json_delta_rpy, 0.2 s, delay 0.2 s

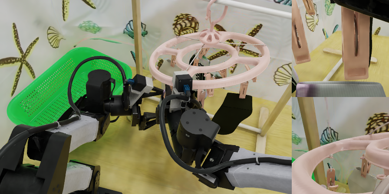R 235 55 269, 93 38 3, 38 -93 -2, 12. L 239 72 184, 34 -94 -8, -94 -34 -6, 79. Camera -222 12 780, 62 14 -77, 24 -97 1

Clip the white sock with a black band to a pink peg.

{"right": {"grip": 0.09}, "left": {"position": {"x": -0.2, "y": -0.4, "z": 0.4}, "grip": 0.79}}
